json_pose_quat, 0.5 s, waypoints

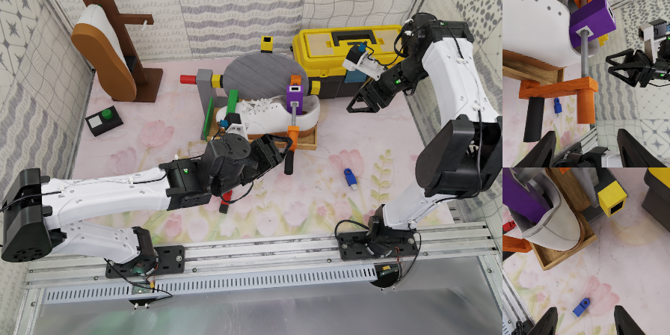R 301 -262 229, 18 50 -85, 75 -63 -22, 54. L 173 -52 243, 56 -75 -35, -9 -47 88, 59. Camera -192 26 833, 48 -2 -88, -7 -100 -2
{"right": {"position": [0.301, -0.262, 0.229], "rotation": [0.204, -0.883, -0.380, -0.188], "gripper": 0.054}, "left": {"position": [0.173, -0.052, 0.243], "rotation": [0.500, 0.813, 0.114, 0.277], "gripper": 0.059}}

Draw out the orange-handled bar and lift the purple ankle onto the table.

{"right": {"position": [0.315, -0.199, 0.286], "rotation": [0.282, -0.738, -0.521, -0.325], "gripper": 0.055}, "left": {"rotation": [0.501, 0.812, 0.114, 0.277], "gripper": 0.060}}
